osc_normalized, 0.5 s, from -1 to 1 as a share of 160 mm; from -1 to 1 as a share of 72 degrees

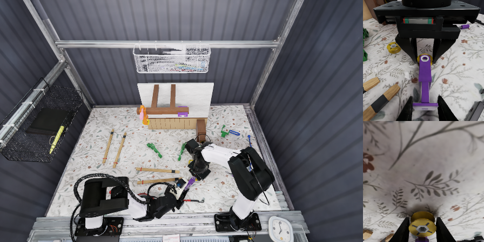R 212 -140 17, -8 9 -99, -73 -69 0, 32. L 151 -75 31, 63 -65 -43, -72 -69 -1, 29. Camera -131 -53 891, 64 -2 -77, -2 -100 0

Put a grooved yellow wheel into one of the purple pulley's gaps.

[-0.005, 0.004, 0.007, -0.060, -0.057, 0.001, 1.00, 0.000, 0.000, 0.000, 0.000, 0.000, 0.000, 0.41]
